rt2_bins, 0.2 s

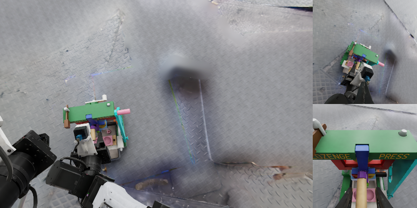R 364 84 202, 86 -11 -50, -13 -99 0, 37. L 323 137 427, 66 -16 -73, 22 -89 39, 0. Camera 165 -64 875, 34 -10 -93, -29 -96 0

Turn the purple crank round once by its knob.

0 123 128 130 128 128 128 154 128 128 128 128 128 128 147
